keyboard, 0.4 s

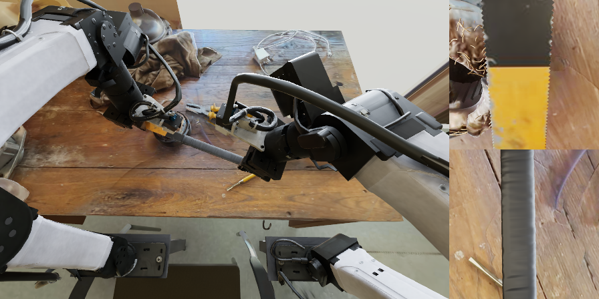R 46 404 157, -45 87 18, 39 1 92, 56. L -198 443 255, -1 100 0, -38 -1 -92, 21. Camera 559, -1 92 38, 100 1 0

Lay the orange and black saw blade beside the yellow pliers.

R> x1 L> x21
